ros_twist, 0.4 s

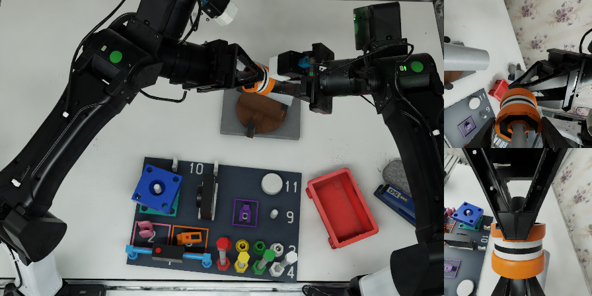R 346 -115 297, 19 83 -53, 96 -5 27, 14. L 340 -65 331, 11 -83 -55, -31 -55 78, 46. Camera -23 -23 990, 34 0 -94, 1 -100 1

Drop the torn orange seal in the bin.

right_twist: {linear: {x: 0.000, y: 0.000, z: 0.000}, angular: {x: 0.00, y: 0.00, z: 0.00}}
right_gripper: {position: 0.000}
left_twist: {linear: {x: 0.000, y: 0.020, z: 0.011}, angular: {x: 0.00, y: 0.00, z: 0.00}}
left_gripper: {position: 0.000}
